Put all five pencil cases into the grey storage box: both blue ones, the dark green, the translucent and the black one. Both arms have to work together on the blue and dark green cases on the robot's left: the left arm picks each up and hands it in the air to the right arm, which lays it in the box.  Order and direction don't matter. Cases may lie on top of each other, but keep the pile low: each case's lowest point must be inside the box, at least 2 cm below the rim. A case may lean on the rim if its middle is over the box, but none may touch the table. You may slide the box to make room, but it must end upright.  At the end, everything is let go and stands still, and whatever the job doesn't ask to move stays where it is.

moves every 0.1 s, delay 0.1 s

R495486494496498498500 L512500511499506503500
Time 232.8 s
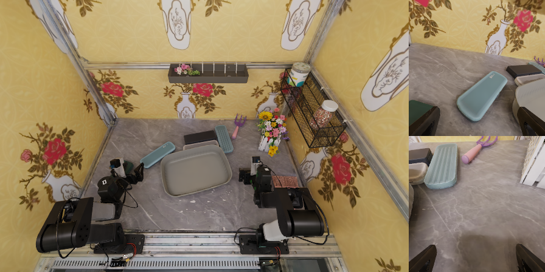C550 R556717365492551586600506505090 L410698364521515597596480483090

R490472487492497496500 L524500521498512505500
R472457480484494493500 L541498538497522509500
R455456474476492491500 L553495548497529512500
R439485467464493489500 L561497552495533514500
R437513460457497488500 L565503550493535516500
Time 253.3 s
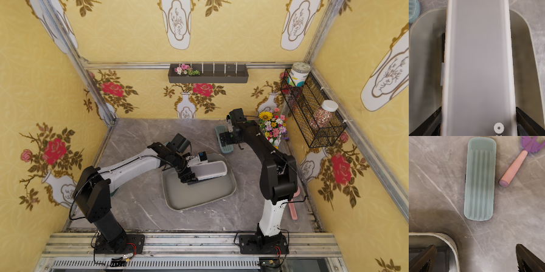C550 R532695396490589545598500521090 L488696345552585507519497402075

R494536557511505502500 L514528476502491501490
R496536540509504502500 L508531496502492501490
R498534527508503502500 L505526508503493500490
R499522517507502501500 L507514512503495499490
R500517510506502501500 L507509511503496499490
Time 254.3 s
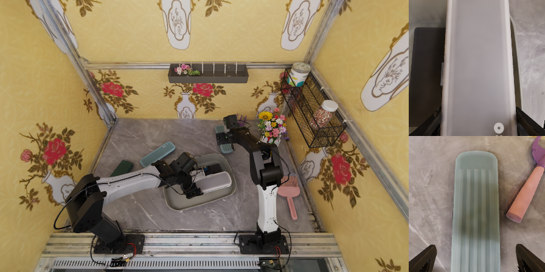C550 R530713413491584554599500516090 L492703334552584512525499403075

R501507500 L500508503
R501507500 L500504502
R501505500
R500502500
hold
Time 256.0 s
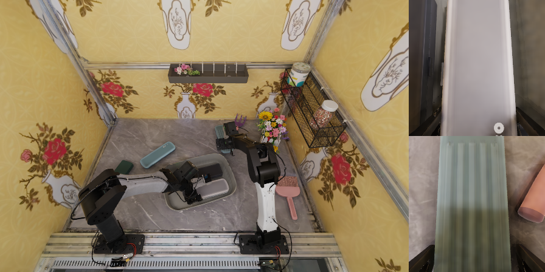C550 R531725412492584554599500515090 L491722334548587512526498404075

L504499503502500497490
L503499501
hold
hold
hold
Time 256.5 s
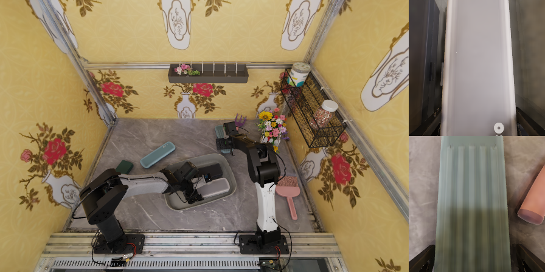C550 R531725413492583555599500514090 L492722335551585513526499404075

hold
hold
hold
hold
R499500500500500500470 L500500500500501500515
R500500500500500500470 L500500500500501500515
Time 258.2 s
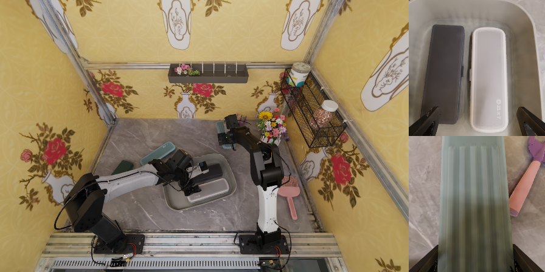C550 R531709409493584553599500514075 L486703343554582519532500405088

R480470417500496500490 L424502533500490499500
R481491414499496500490 L429501532501492497500
R482493420500497500490 L434496533504493495500
R482487426504497501490 L435493534505494494500
R481480429506498503490 L437492535506494494500
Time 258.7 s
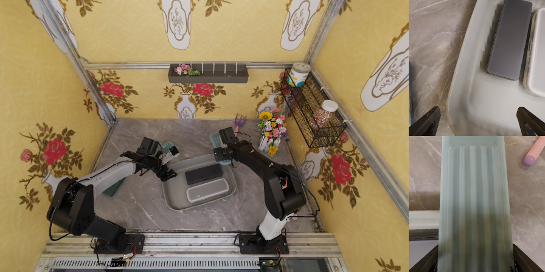C550 R522702375490587549597499522075 L454703361551581530552499415088

R482481430506499503490 L438493537506494493500
R484485430505500503490 L439494540506494493500
R490502445504501502490 L441498543507494494500
R497517460502503501490 L444501543508495494500
R503520482502505500490 L463515531507498495500
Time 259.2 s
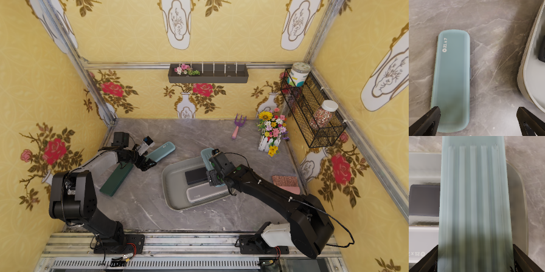C550 R513702347485585551595499530075 L426705377550576541566497425088

R502513497504505501490 L479527521506500497500
R497498506506503504490 L495524511505502498500
R496492508506502504490 L503520505504503498500
R496491507505501503490 L503509504504503499500
R497491505504501502490 L503502504504502499500
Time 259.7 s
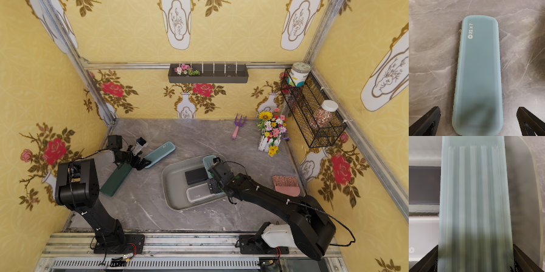C550 R514708343487585551596498527075 L417715383551573545568498427089

R498492504503501502490 L502499502503502499500
R499493503503501501490 L502500500
R499493503 L502500499
R499494503 L503501498
R498494502 L502501498
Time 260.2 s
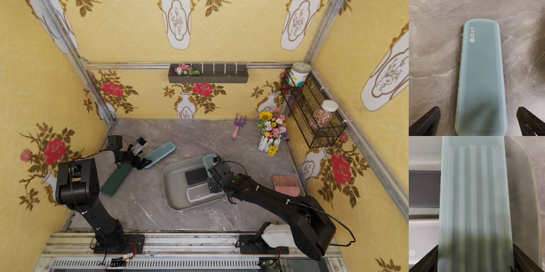C550 R514708344487584552597498526075 L417715384551572547568500426089

R498494501 L502501498
R498495501
R499496501
R499497501
R499498501
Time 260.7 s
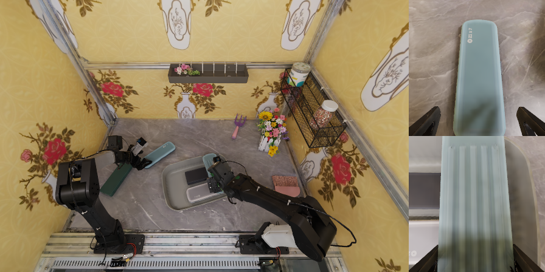C550 R513707344487583554597498526075 L418715384552571547567499426089

R499498501
R499498501
R499498501
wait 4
R500510500 L500509500
R501519500 L500517499
R501528499 L500523500
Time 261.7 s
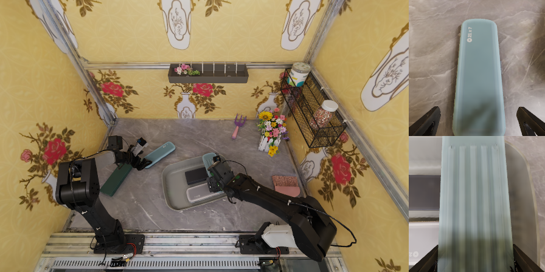C550 R513706345486583555597499526075 L418716383552572546567499426089

R503537497 L499523502501501500500
R503534497498500498490 L499515505503501501500
R501526499 L499509506504501501500
R500516500 L500502506504501501500
R501513499 L499498506504501501500
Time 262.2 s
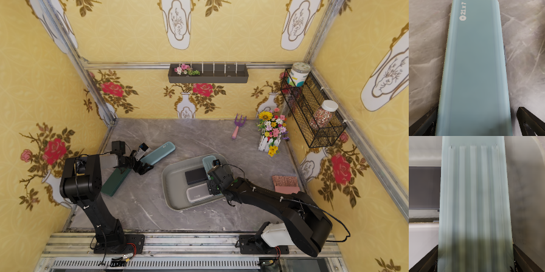C550 R513714345486583555597499526075 L418725382553573544566496425089

R503513497 L499498505503500500500
R505514495497500498490 L499497504
R505515494497500498490 L500498504
R506515494497500497490 L501498503
R505513495497500498490 L500498502
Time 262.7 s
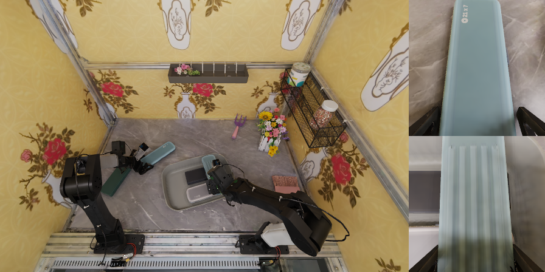C550 R512714345485582556597500526075 L418725383553572545566498425089

R502507497 L500499502
hold
hold
hold
hold
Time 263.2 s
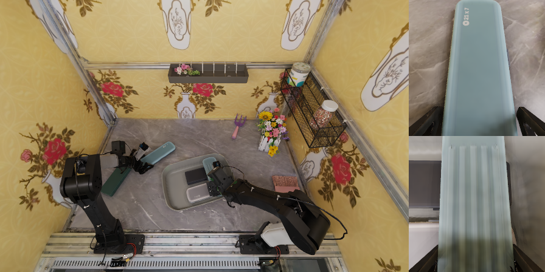C550 R513717344486583554597499526075 L418725383553571546566499425089

hold
R500501500499499500516 L500500500500500500471
R501501500499500500516 L500500500500500500471
R501500500500500500513 L500500500500500500484
L500500500500500500486
L500500500500500500486
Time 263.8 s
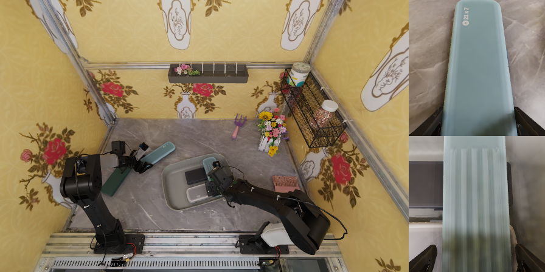C550 R513717344486583554597500526089 L418725383553571546566499425075

L500500500500500500486
R501486499 L499485499
R501472499 L498470498
R498448502499501500500 L498445497
R494427506500503502500 L497421497
R483428513496512505500 L512417489506497503490
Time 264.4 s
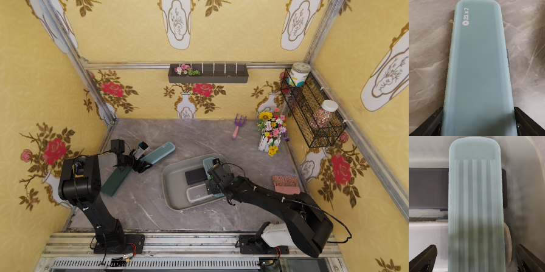C550 R512708345486583554597500526089 L419719382554572544566496425075

R477440516490520506500 L527427476507494504490
R471461521484528507500 L546458459505490505490
R468475522481532507500 L557483453504487506490
R468479521481534509500 L555497456506483506490
R467476521482536510500 L549494466510479507490
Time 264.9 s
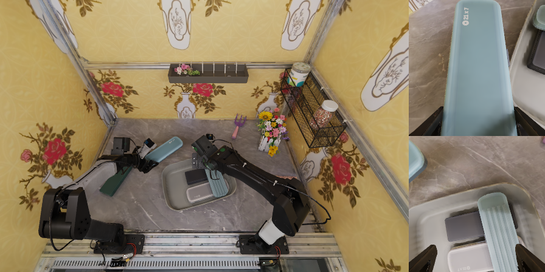C550 R497685359488585551599515500089 L436700367550571550566506425075

R467476520483535511500 L544485476515476506490
R467479518482535510500 L542480482518474505490
R478503509483527506500 L531479488517473503490
R488523502485520502500 L522480493516474502490
R502534490487512497500 L509481502514476501490
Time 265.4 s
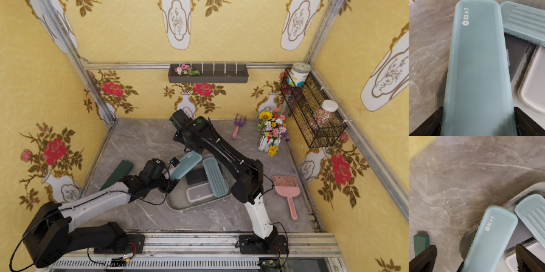C550 R479675375489589544587530460089 L461701348538571559571519432075

R503527492491507497500 L501482507513479500490
R502513494496504499500 L496480512511483498490
R502507495498502499500 L496477514510487497490
R501504496 L496477514509490497490
R501499497 L498478513508493497490
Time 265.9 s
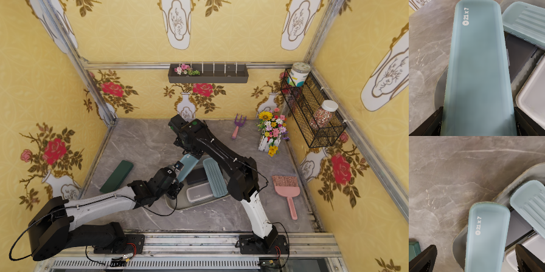C550 R480684373494593536584524451089 L462702346526569568579525444075

R501497497 L500478511508495497490
R501498497 L501479511508495497490
R501498497 L501481510507496497490
R501498497 L501485507505497497490
R501498497 L500491504503498498490
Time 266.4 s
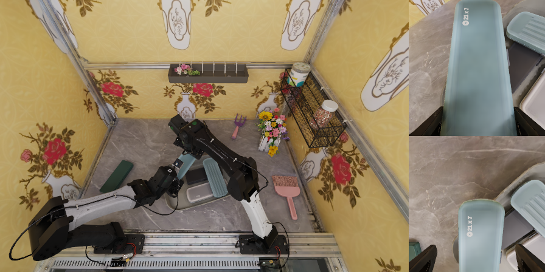C550 R480684373494593536583525451089 L462699348524565572582527449075

R502498497 L500495501
R502498498 L500497500
R502498499 L500498499
R502497499
R501497500
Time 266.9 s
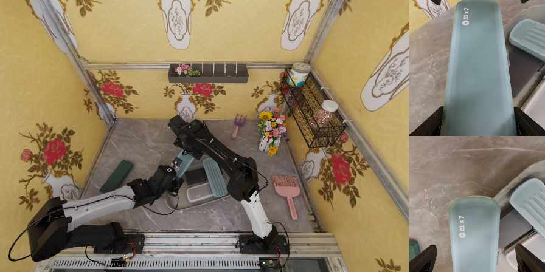C550 R480685373494593536584524451089 L462697349523563574583527451075

R501497500
R500497501
R500497501
R500497501
R500497501
R500497501
R500498501
hold
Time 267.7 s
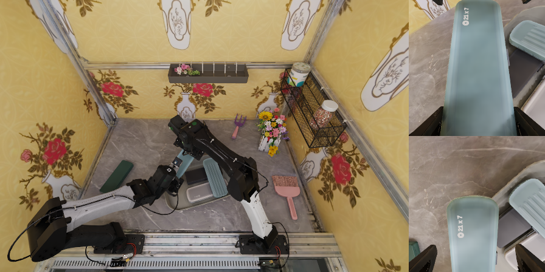C550 R480684373495593536584524451089 L462696349523563574583527451075

hold
R497508503
R495517505
R493526507
R491531509
R490527509
R490523510
R492520507
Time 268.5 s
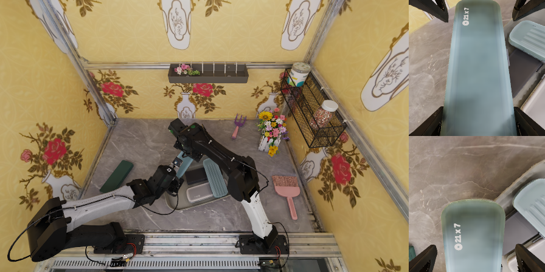C550 R479690374494593536584524451089 L462697349524563574583526451075

R494518505
R496518503
R497518502498500497500
R498518502498500497500
R498518502498500497500
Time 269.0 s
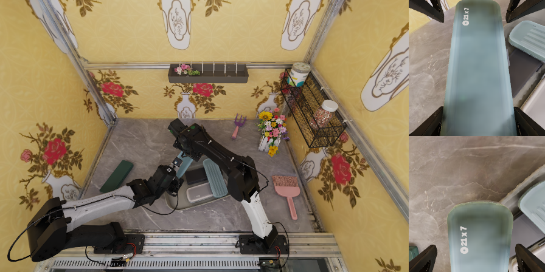C550 R478690375493592538583526451089 L462697349524563574583526451075

R498517502498500498500
R499514501
R499509500
R500504500
hold
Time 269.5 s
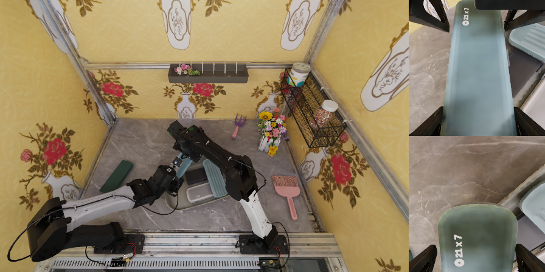C550 R477694376495593537584524451089 L462697349524563574583526451075

hold
hold
hold
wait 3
R500500500500500500471
R500500500499500500471
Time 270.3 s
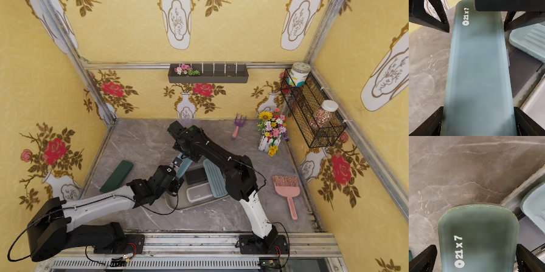C550 R477695376495593537584524451083 L462697349523563574583526451075

R500500500500500500484
R499499500500500500486
R499499500500500500486
R500499500500500500486
L501500500500501500515
L501500500500501500515
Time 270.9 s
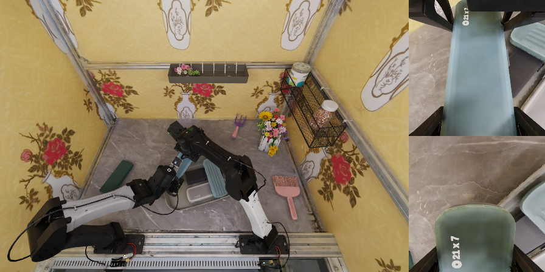C550 R477695375495593536584524451075 L462697349523563574583526451076

L501500500500501500512
R499497500
R500495500
R500495500
R500495500 L494493488
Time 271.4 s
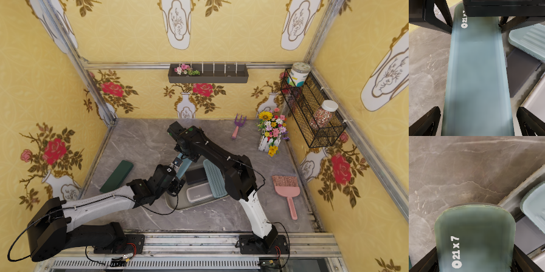C550 R477696375496593536584523450075 L463697349524564573583526450088

R500495500 L489487475
R500496500 L469479473
R500497500 L448478478499497502500
R495498494499493498490 L428488497497495504500
R490499488498486496490 L422499510495497506500
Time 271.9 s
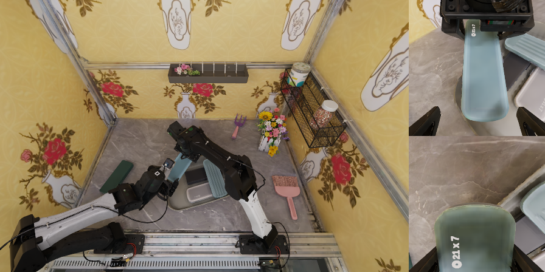C550 R477696375496593536584523451075 L455685343528558576584523451088

R482501478496475493490 L422515508491500507500
R477507470494467490490 L429524500489504505500
R475512466492462487490 L436529489489507501500
R475516464491459485490 L441530484489508498500
R478517464491459485490 L445529483490509496500
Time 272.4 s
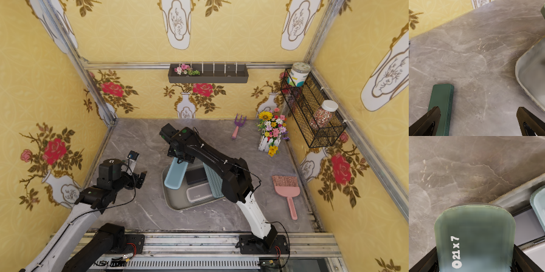C550 R469693368492594532596515479075 L416687349513562577591524466088

R481517464491459485490 L449527484491510495500
R486527470492466487490 L450526486493510493500
R489538477493473489490 L451524488494510493500
R496540486494483492490 L454523492497510493500
R498538494495490495490 L456522497501509495500
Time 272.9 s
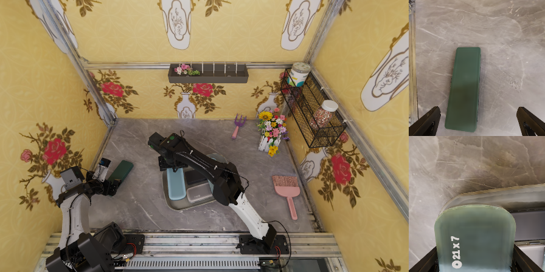C550 R461698357494597523598502519075 L386700344512573568595513470088

R498527499497494498490 L473527500503509497500
R497518500498496500490 L487531503504508499500
R497513500498498500490 L499524505505507500500
R498511499497498500490 L504521503504505499500
R499510499497499499490 L505511503504504498500
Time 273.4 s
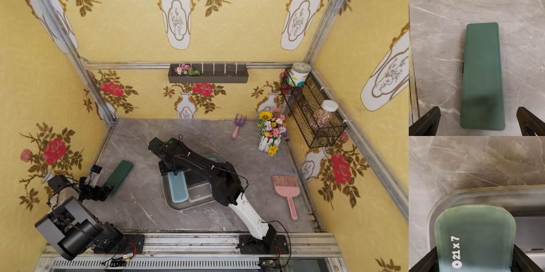C550 R460704356496598521597499525075 L375712343517573566593510465088

R499510499497499499490 L504504503503503498500
R500509500 L506501501502502497500
R500505500 L507502500501501496500
L508503499501501495500
L508503498500501494500
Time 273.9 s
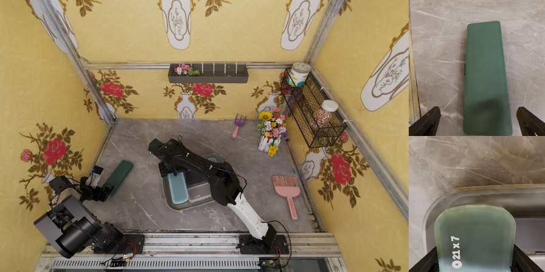C550 R460707356496598518597499526075 L374713344516572568592514464088

L508503498500501495500
L506502498499500496500
L504502498499500497500
L503502498
L502501499
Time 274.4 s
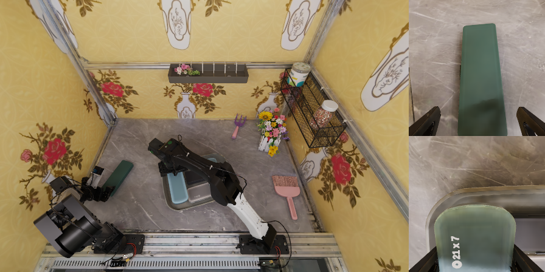C550 R459706356495598518597500526075 L376714344519571568592511463088

hold
hold
hold
hold
R501509500 L499509500
R501518500 L498517500
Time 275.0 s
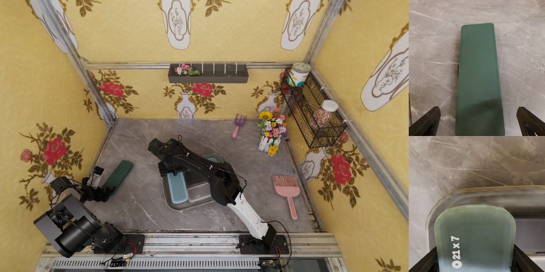C550 R459707356496598518597500526075 L376714344520571568592510463088

R501527499 L497524500
R500527500 L495523502
R497517502502500503490 L492516504503499504500
R495509504503500504490 L491510506504499505500
R495501504503500504490 L490503506504499505500
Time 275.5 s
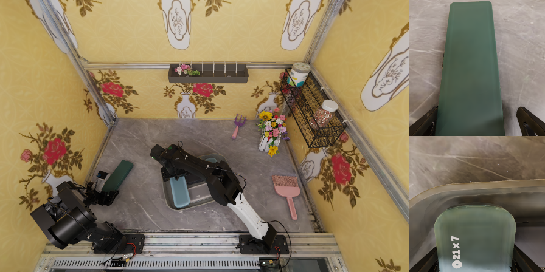C550 R461717355499599516596497526075 L378724342522572565593505463088

R496496503503500504490 L491499505503499504500
R498495502502500503490 L493497504502499503500
R500495500 L495498503
R500493500 L495498503
R500493500 L495498503
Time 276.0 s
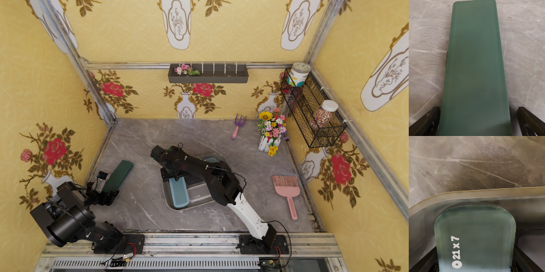C550 R460719355497598517597498526075 L377724343520572567593508463088

R500492500 L496498502
R499490500 L497499501
R499490501 L497499501
R499492501 L498499501
R500496500
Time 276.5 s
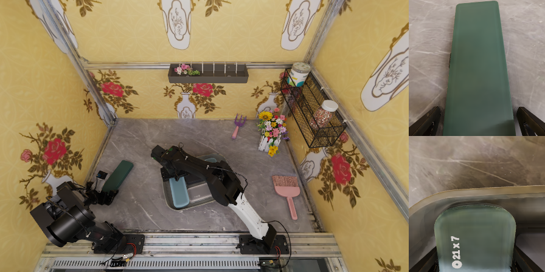C550 R460717355496598518597499526075 L376724344519571568593509464088

hold
R501503500
R501502500
R500502500
R500502500
R500502500
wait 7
R500502500500500500516 L500500500500500500464
R500501500500500500516 L500500500500500500464
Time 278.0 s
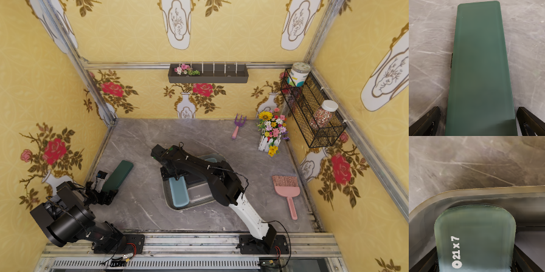C550 R460717356495598519597500526076 L376724344519571568593510464080

R500501500500500499513 L500500500500500500481
L500500500500500500485
L500500500500500500485
R500502500 L500500500500500500485
R503489498 L500484498
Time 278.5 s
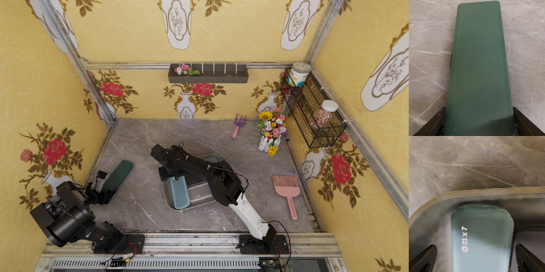C550 R460716356495598519597500526089 L376724344519571568593510464069

R505474497 L499468497
R509451496500501500500 L500443496
R513434494 L502427494
R522429499501511502500 L528435493501502499490
R531431504501520504500 L554451493500504498490
